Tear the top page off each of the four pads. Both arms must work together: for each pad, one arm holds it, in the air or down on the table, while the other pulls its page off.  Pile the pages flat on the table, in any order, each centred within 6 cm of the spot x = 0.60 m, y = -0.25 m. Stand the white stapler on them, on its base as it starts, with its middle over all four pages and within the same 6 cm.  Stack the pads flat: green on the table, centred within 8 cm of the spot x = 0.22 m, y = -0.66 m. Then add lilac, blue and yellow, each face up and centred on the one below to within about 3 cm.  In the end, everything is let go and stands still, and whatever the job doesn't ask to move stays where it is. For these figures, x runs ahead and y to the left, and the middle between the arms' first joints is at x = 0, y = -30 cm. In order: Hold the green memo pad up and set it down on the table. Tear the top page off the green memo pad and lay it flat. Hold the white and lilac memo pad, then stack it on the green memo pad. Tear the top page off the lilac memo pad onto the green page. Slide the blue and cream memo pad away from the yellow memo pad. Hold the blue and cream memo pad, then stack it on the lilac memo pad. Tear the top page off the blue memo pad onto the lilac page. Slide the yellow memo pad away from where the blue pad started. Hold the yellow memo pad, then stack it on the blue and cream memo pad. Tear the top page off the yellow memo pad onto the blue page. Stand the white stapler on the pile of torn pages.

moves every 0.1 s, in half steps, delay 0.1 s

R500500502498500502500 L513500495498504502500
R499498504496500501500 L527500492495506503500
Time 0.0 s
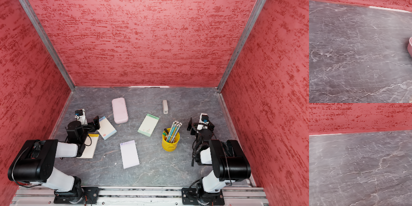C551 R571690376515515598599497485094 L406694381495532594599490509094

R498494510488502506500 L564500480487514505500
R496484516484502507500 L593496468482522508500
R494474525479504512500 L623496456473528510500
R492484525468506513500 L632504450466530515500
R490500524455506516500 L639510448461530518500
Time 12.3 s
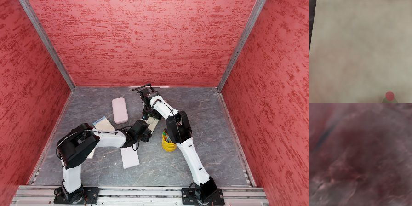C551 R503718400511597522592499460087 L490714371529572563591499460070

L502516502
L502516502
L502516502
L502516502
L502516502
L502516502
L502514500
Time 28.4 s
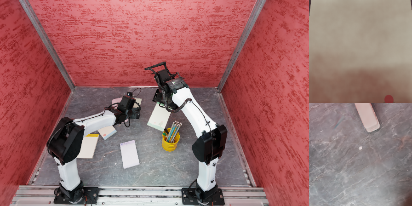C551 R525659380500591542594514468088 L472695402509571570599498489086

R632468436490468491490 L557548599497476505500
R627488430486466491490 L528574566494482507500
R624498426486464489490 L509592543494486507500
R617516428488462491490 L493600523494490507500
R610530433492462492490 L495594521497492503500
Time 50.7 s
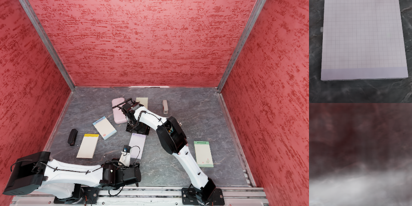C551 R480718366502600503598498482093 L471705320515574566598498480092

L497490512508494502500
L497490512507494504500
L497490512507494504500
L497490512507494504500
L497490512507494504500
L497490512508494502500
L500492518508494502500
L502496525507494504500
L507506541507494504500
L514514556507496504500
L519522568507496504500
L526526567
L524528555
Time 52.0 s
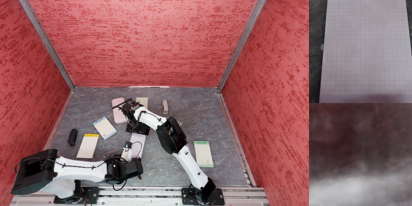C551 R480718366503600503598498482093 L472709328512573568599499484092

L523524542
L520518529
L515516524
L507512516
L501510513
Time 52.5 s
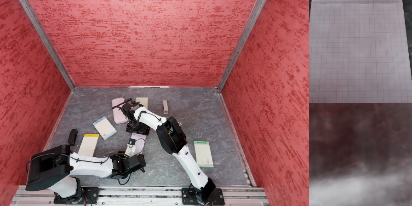C551 R480718366503600503598498482093 L476713333514572568598498482092

L496508509
L494508509
L492508508501498506500
L490510508501498506500
L490510508501496506500
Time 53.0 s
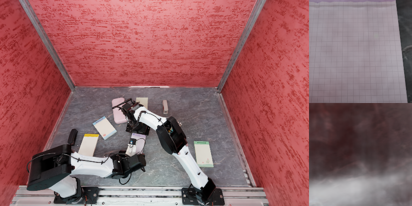C551 R480718366503600503598498482093 L477713334515571568598497481092

L490508508501496506500
L488510508501496506500
L488510508501496506500
L488510508501496506500
L488510508501496506500
L488510508501496506500
L490508506501498506500
L493504505
L495500503
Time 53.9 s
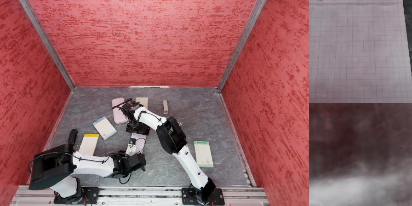C551 R480718366503600503598498482093 L476714334514572568598498482092

hold
hold
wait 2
R498500500500500500460 L497506497
R498500500500500500460 L495512495
R498500500500500502460 L495510495
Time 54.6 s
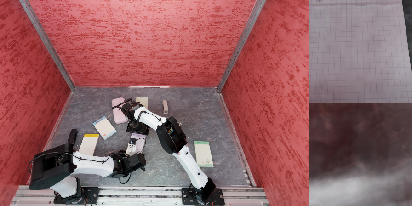C551 R480718366503600503598498482087 L476714335513572568598499482092

R498500500500500502460 L497506495
R498500500500500502460
hold
hold
hold
hold
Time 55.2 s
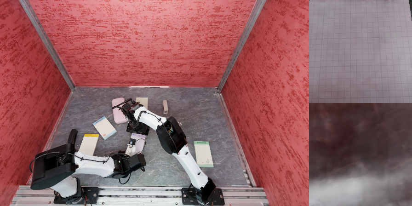C551 R480718366503600503598498482087 L475715335512572569598501482092

hold
hold
hold
hold
hold
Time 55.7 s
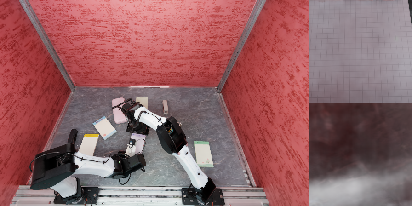C551 R480718366503600503598498482087 L475715334512572569598500483092

L500500498
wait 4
L498502500
L496502499
L496502499
hold
hold
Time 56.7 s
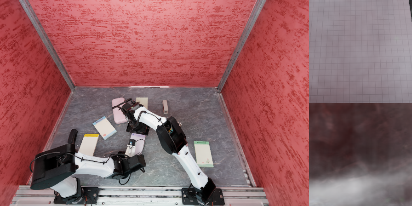C551 R480718366502600503598498482087 L475716334512572569598500483092

hold
L500500500500500500489
L500500500500500500489
L502500500500500500494
hold
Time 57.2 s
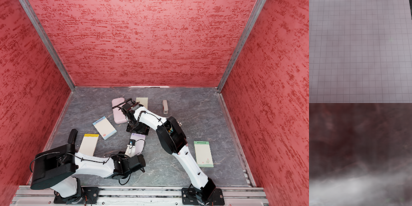C551 R480718366502600503598498482087 L475716334512572569598500483086

hold
hold
L500500500500500500506
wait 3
L500500500500500500514
L500500500500500500507
L500500500500500500505
hold
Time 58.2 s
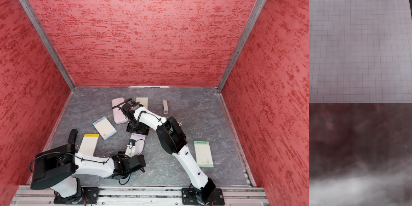C551 R480718366502600503598498482087 L475716334512572569598500483092

hold
hold
L500498500
L502498502
L502498502
L502498502
L502498500
hold
hold
L502498502
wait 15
L500500500500500500489
L500500500500500500489
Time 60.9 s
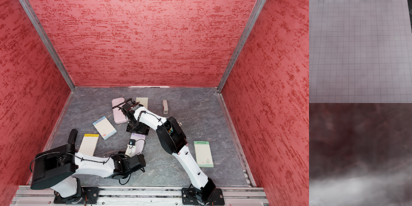C551 R480718366502600503598498482087 L475716334512572569598500483090

L500500500500500500494
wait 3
L502498500500500498506
L502494500
L502488500
L502482500
L502472498
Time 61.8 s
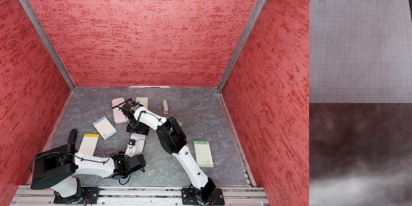C551 R480718366502600503598498483087 L475715334512572569599501483086

L500464498
L498460491
L495462485
L495472478
L493478478
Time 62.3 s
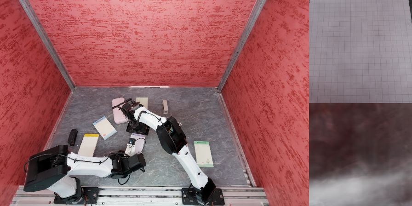C551 R480718366502600503598498483087 L475711332512572568598501481086

L492482488
L495482497503494497500
L498484502503494495500
L500484502503496495500
L500486502503496495500
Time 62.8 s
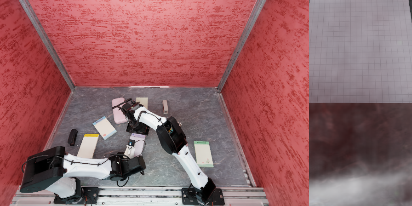C551 R480718366502600503598498483087 L474710330511573568598502482086

L500486502503496495500
L500486502503496495500
L502486502503498495500
L502486502503498495500
L502486502503498495500
L502486502503498495500
L502486502503498495500
L502486502503498495500
L502486502503498495500
L500492500
hold
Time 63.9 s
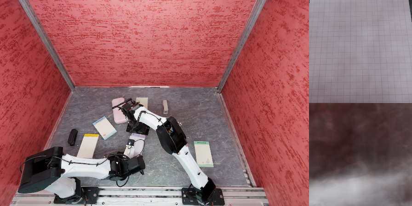C551 R480718366502600503598498483087 L474709331512572569598501482086

hold
hold
hold
L497498493
L497498487498498500500
L493492470496500501500
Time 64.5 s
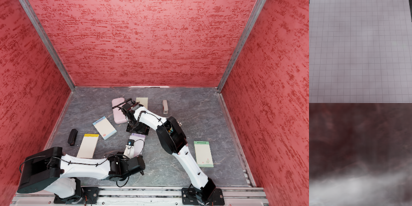C551 R480718366502600503598498483087 L475708330512571569598500483086

L488490454
L467480445495498503500
L447474445493496503500
L411470467495494505500
L383476483496494509500
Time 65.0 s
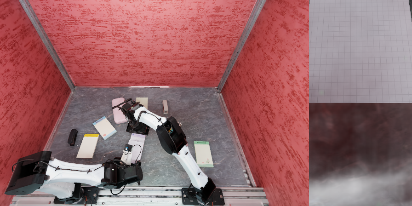C551 R480718366502600503598498483087 L473703321517572567598495480086

R502490500 L362486493497496514500
R504482499 L361490499496496516500
R506456499 L374496502498496518500
R507430497 L387502503495500521500
R511394496 L405512505495500523500
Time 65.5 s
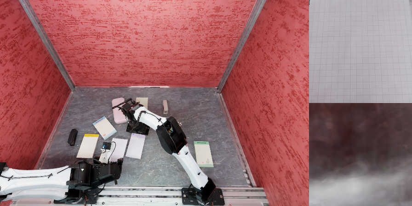C551 R480717366503600502598497483087 L449694321516570569599491486086

R513362499503500503490 L416518508493500523500
R532338495509498506490 L440524519493498521500
R554324488513498507490 L458526531492498519500
R575310484518496510490 L492528560493500515500
R585310487522494511490 L524522581494506509500
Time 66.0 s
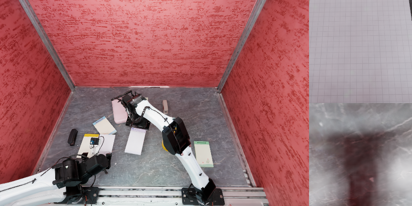C551 R483693366497600508598504482087 L436693328504570571600497497086

R602328482523492509490 L561520608495510505500
R613348483521492507490 L588508627498514500500
R636380480516490500490 L608490646504514491500
R646398480515488497490 L614478657509514486500
R659426477510486492490 L610476658512512484500
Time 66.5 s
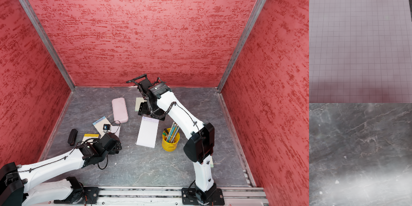C551 R505666364491598520598513485087 L446699351496575566600505499086

R662444473508484492490 L600482654509510488500
R662464471505482489490 L595490651507508489500
R660474471503480488490 L589496648506506493500
R654484472501478488490 L584500646503506495500
R652492471501476488490 L580504643501506496500
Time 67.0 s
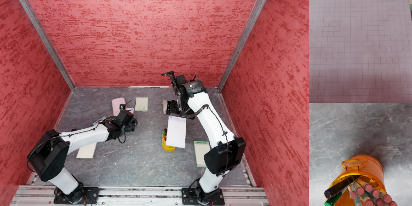C551 R537662361496598520599507486087 L462696378499572569600502500086

R644514471499476487490 L577508641498504498500
R638532472498474489490 L572516635
R611566480498474491490 L563534621494504501500
R590590492501476494490 L551552608491504502500
R561610502503478497490 L531578573489504504500
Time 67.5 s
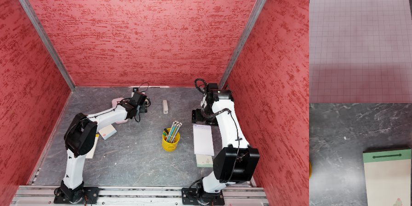C551 R567673354501599511600500490087 L478694408500569573600498501086

R544616514506480499490 L516596547488506506500
R530604523508484500490 L503604521488506506500
R526594531511488498490 L502600519493506503500
R519582533509490498490 L506578520498506498500
R514574530506494499490 L506564520499506496500
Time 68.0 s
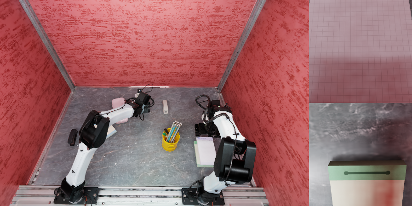C551 R575700351501600506600500498087 L481708415498571570600501502086

R510558527506496499490 L503558515498506498500
R507550524504496499490 L500560510496506499500
R506536520 L498554508496506499500
R505528515500498500490 L499548504494506499500
R503518513 L497544503494506501500
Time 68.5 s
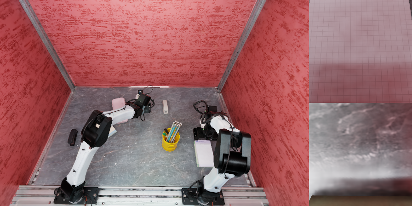C551 R576711353501600506600499499087 L481711417499570571600500502086

R502514509 L498544502494506501500
R503506505 L498544502494506501500
R502502502 L498544502494506501500
L498544502494506501500
L498544502494506501500
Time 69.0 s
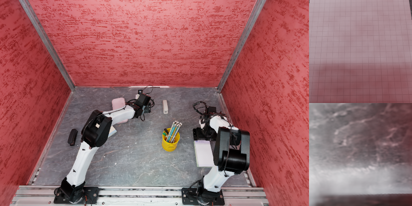C551 R576713354501600507600499499087 L481711417499570571600500501086

L496540499494504501500
L497528497
L500510498
L504498501
L504496501
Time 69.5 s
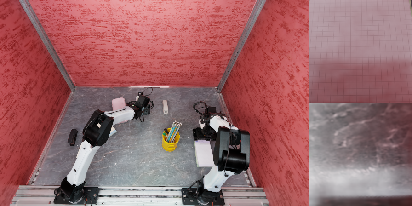C551 R576713354501600507600499499087 L481717417500572569600500500086

hold
R502496502
R501494504
R501496504
R501496504
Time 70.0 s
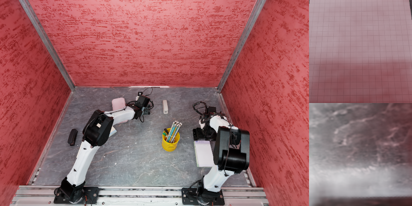C551 R576713354501600506600499500087 L481717417500572569600500500086

R500498502
R502496502
R502496502
R502496502
R500496502
R500496502
R499496504
R499496504
R499496504
R500498502
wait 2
R500498502500500500514 L500498500500500500514
R500498502500500500508 L500498500500500500507
R500498502500500500507 L500498500500500500505
hold
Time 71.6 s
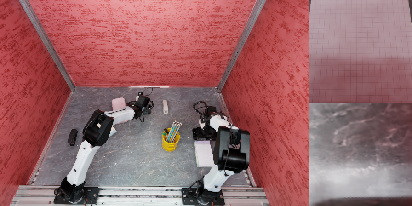C551 R576713354501600506600499500093 L481717417500572569600500500092

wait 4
R500490502 L500488500
R499480504 L500478498
R500452508 L499446494
R500428510 L500414490
R493398503 L488376471504492499500
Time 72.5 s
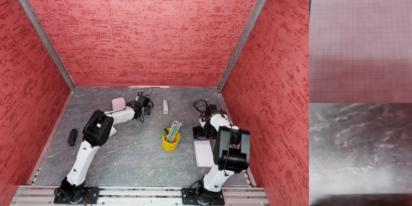C551 R576709356501600506600499500093 L480717416499574568600501500092

R486378489500502500500 L479344456507482495500
R466370453498506500500 L450368421509464496500
R450370423496510501500 L424420384506446499500
R431382398494514501500 L399480358500434502500
R425390388492520500500 L391506356497428503500
